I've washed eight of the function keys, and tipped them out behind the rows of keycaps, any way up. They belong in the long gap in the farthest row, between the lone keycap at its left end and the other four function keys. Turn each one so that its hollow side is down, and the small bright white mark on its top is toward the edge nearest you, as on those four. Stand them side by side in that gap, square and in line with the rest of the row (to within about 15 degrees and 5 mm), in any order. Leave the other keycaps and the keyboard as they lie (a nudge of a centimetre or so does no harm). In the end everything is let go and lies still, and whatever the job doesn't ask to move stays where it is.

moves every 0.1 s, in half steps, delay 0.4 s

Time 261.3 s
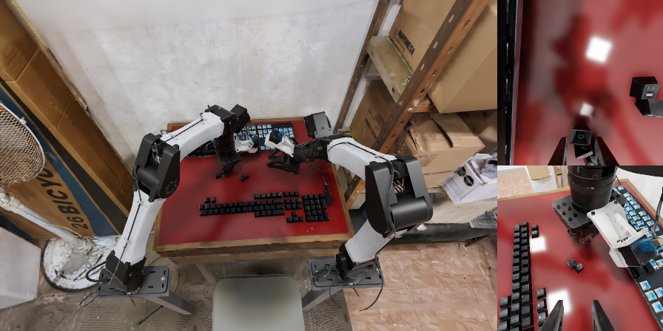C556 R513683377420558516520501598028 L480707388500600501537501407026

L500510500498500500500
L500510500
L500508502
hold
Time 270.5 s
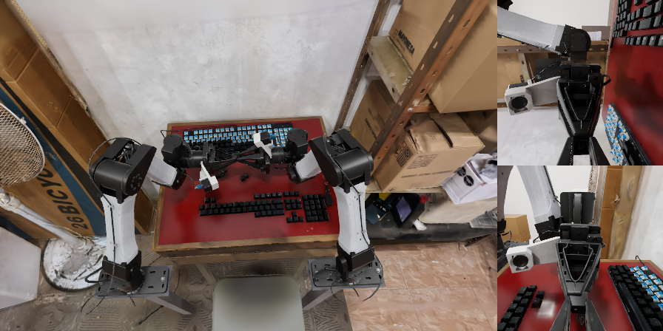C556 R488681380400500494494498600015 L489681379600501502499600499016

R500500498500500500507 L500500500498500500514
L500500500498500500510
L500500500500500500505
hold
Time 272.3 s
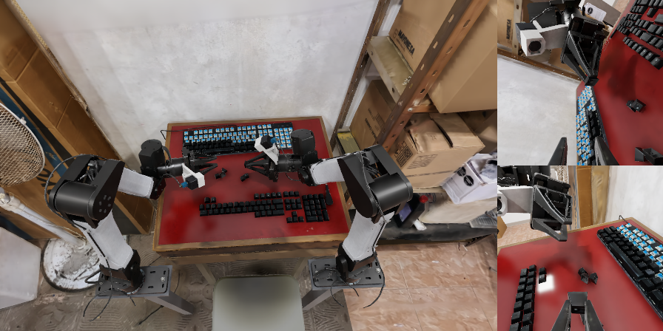C556 R496686374409538517522510597015 L470678375594515531504584446026

R549560441494470383500 L405542467380406511500
R546560446495464387500 L405530467388404511500
R540556455497464405500 L405522465399402515500
R532546467500466422500 L406516462406400517500
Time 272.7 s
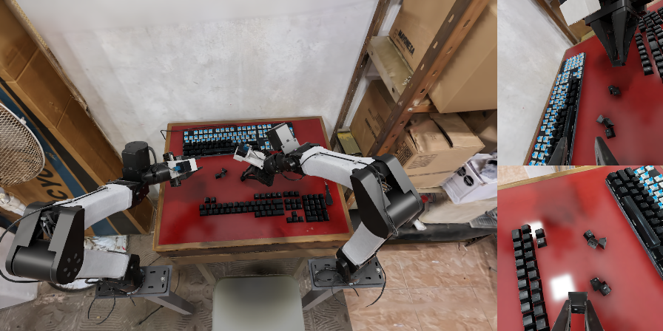C556 R495691368440579515521498598014 L458678371577540550530546417026

R534538475497478445500 L417510466422412518500
R531532481495486464500 L430504469438424517500
R526522486493494477500 L448506476456442513500
R516514490493496485500 L462510483466458511500
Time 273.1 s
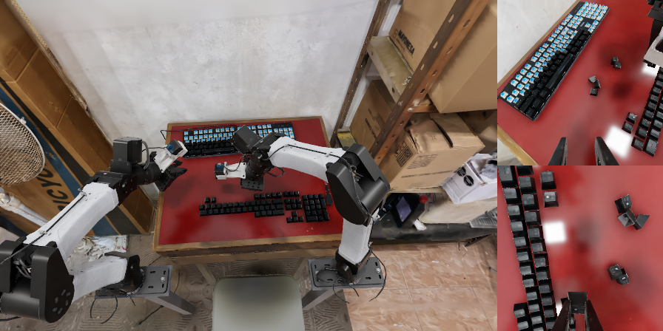C556 R495699363480598509500491600014 L445677368549569554567510426026

R511508492494496489500 L476508493477472509500
R507502493494496493500 L486502501485482507500
R507498493495498495500 L493498506493490506500
R504498491495498495500 L498496509496494503500
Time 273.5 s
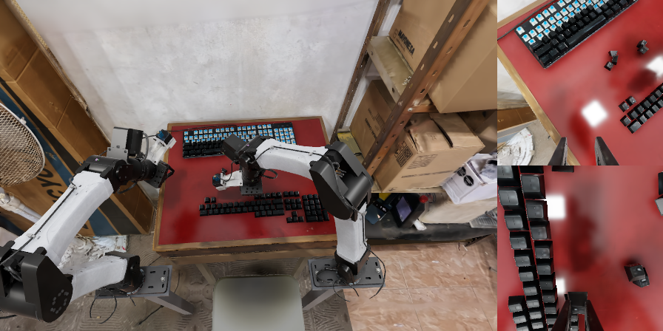C556 R498704361493600507495493600014 L437676364528584547586500450026

R504498491495498495500 L500494510
R504498491495498495500 L502494512
R505498493497498495500 L502494512
R505500493 L502496508
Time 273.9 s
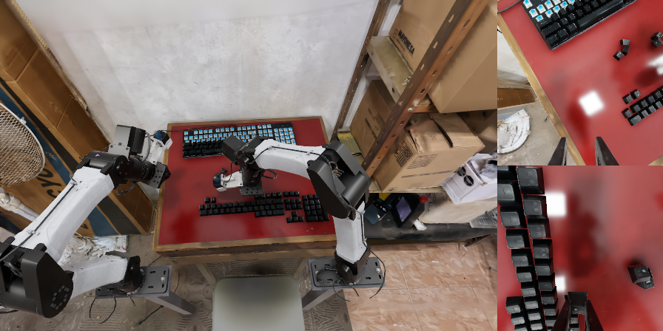C556 R498705361494600507494493600014 L435677362522587543590499456026

R503500493 L501498504
R501500496
hold
hold
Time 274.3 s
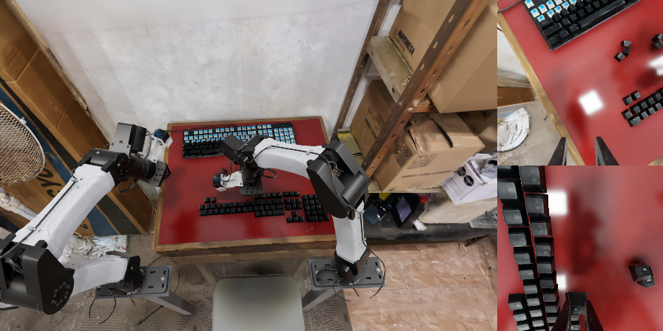C556 R499704361495600505494495600014 L435676364522588543590499457026

hold
hold
R500508502498502500500
R500516502496504499500
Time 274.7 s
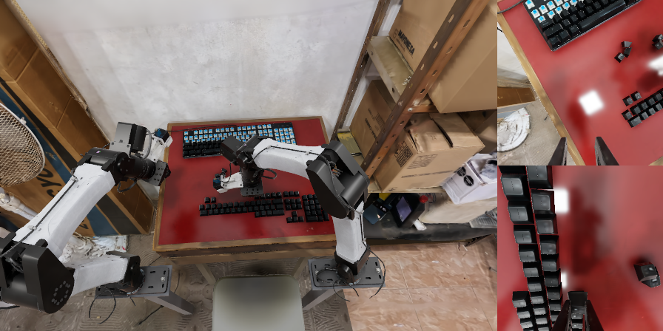C556 R499704360497600504493495600014 L435676364522588543590499457026

R500518502496504499500
R498514502
R498510502498504500500
R498510502
R500512502498504498500
R500514502
R502516502498504498500
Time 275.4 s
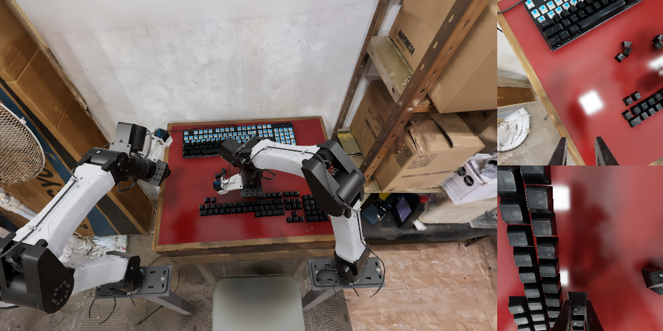C556 R499707360499600503493497600014 L435676364522588543590499457026

R502514502498504498500
R502510502
R500506502
R499502504
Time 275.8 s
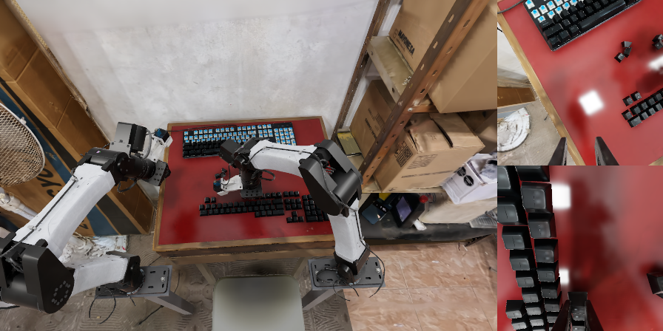C556 R500709359500600501493499600014 L435676364522588543590499457026

R499502504
R501502504
R499502504
R501502504
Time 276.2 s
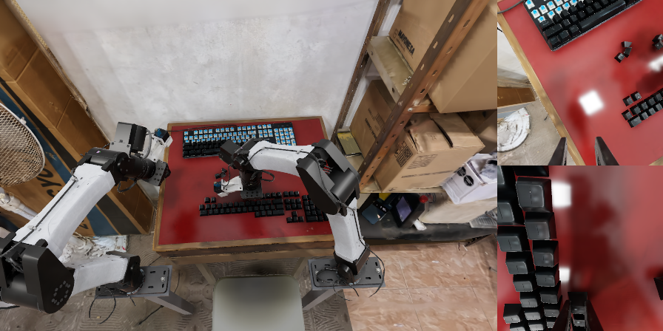C556 R500710359501600500493500600014 L435676364522588543590499457026

hold
hold
hold
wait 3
R502502498498500500514
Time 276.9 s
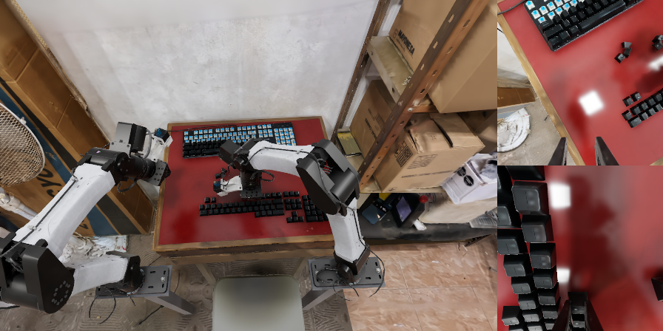C556 R499710360500600501494499600014 L435676364522588543590499457026

R502502498498500498507
hold
hold
hold
hold
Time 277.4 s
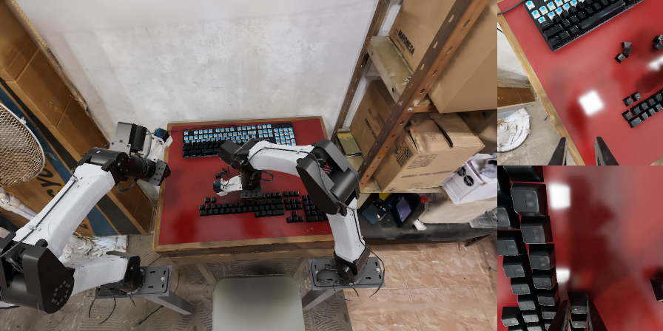C556 R499710360500600501494499600025 L435676364522588543590499457026

hold
R500478500503502505500
R498460502506502509500
R499448504511502512500 L514506507496500501500
R499438504513502514500 L528512515490500502500
R487432505504502530500 L557524531481502506500
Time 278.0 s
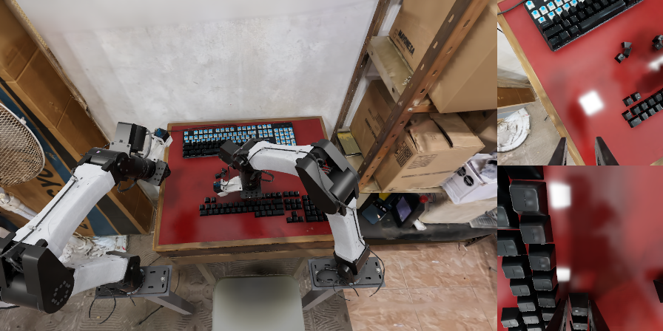C556 R500710359501600500494500600022 L435676364522588543590499457026

R477432507493504544500 L576532543473502508500
R486426523489510564500 L590542549468502513500
R494416540492514581500 L591550546464502516500
R507408552501514592500 L591556543465500519500
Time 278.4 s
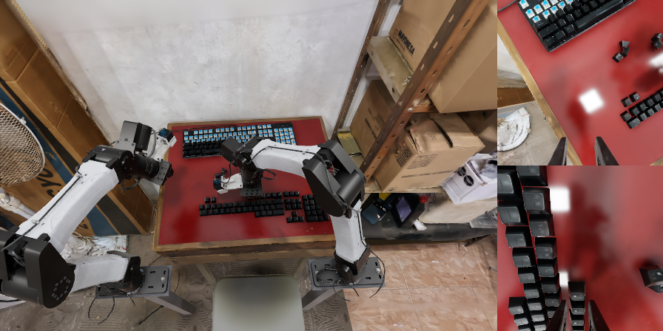C556 R499704360495600504495496600022 L440678366522589539589499454026

R508400560510512598500 L588560539464500522500
R512406559519508594500 L583566538466502523500
R518414556525506589500 L579570539468502523500
R519432543525502572500 L559574529475500519500
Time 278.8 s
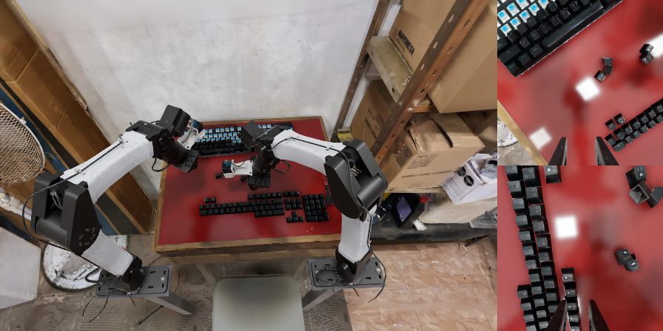C556 R503696366465594499509505599022 L458685377518595524586497449026

R517442533526502558500 L540574516479500519500
R507452523525498542500 L509562494481498516500
R499456515523496530500 L491550486482496514500
R494460511521494522500 L482536481486496511500
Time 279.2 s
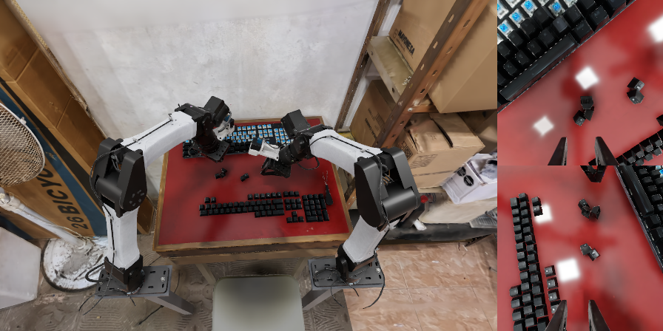C556 R512689374433574508521508598022 L476695388512598514584498446026

R495466507518494517500 L482528483488496511500
R497470505517496511500 L482526483488496511500
R495472503516496509500 L482526483488496511500
R494474501516496507500 L485522485489498508500
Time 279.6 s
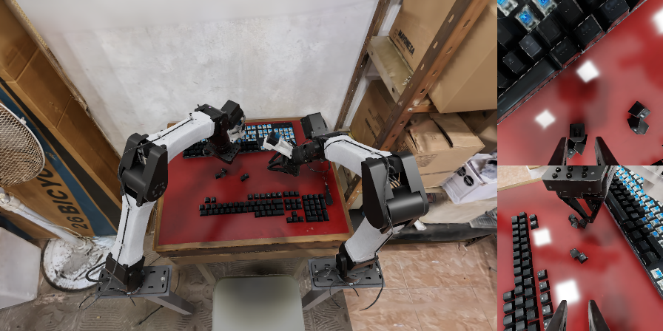C556 R514687377423562513522507597022 L479702389508599509584498445026

R494474501514496507500 L485516485489498508500
R494474501514496507500 L485516487491498508500
R494478501511496506500 L487514488491498506500
R496486503507498505500 L490510492495498505500
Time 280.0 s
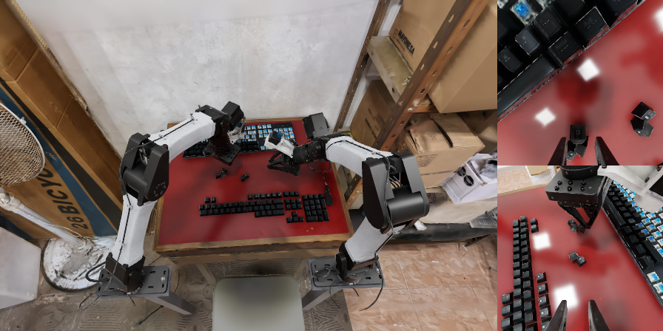C556 R514686377422561513522507597022 L479703389507599508584499446026

R498496500 L495504495
hold
hold
hold
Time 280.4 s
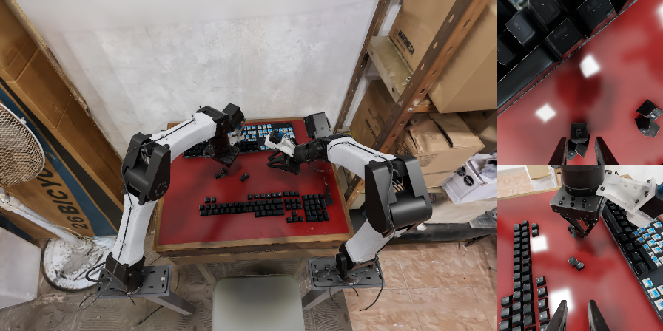C556 R513683377420557515520502598022 L477705387504600504584499446026

hold
L500506500498500500500
L498514500
L498516500
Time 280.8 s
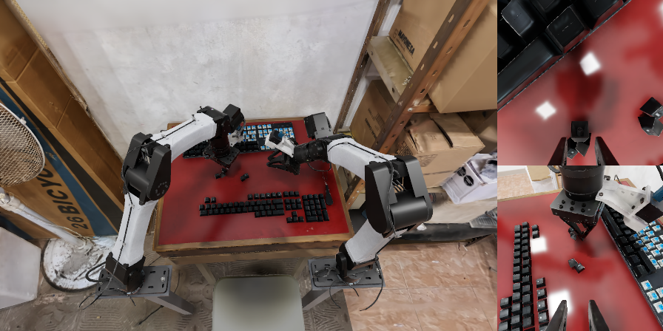C556 R513683377419557515520502598022 L477705387503600504584500446026

L500516498496500501500
L502516498
L502516500
L502514500
L502514502498500500500
L502516502
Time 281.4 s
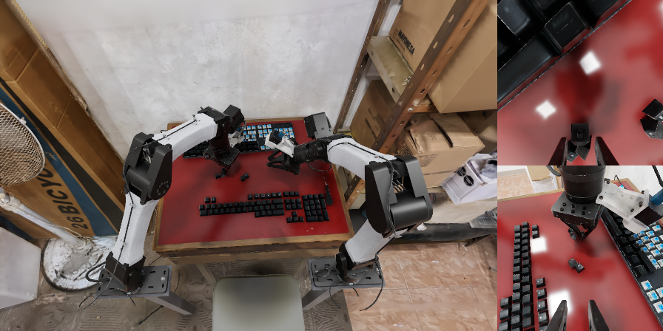C556 R513683377419557515520502598022 L477707386502600503584500446026

L502518502
L502516502498500500500
L502514502
L502512502
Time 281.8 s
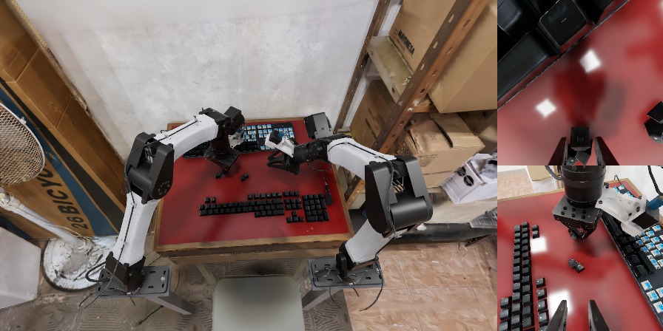C556 R513683377419557515520502598022 L477708386501600502584500446026

L505508503
L505504503
L503504504
L503504504
